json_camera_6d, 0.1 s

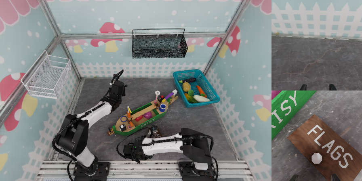R 99 297 798, 34 -5 94, 90 32 -31, 36. L -125 -29 892, -10 -44 89, 100 -5 9, 24. Camera 886, 0 -63 -78
{"right": {"position": [0.099, 0.297, 0.798], "rotation": [0.281, -0.947, -0.152, 0.898, 0.316, -0.307], "gripper": 0.036}, "left": {"position": [-0.125, -0.029, 0.892], "rotation": [-0.004, -0.895, -0.445, 0.995, -0.048, 0.086], "gripper": 0.024}}

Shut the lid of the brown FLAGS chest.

{"right": {"position": [0.099, 0.294, 0.789], "rotation": [0.274, -0.948, -0.164, 0.900, 0.312, -0.303], "gripper": 0.037}, "left": {"position": [-0.125, -0.028, 0.892], "rotation": [-0.004, -0.896, -0.444, 0.995, -0.046, 0.086], "gripper": 0.024}}
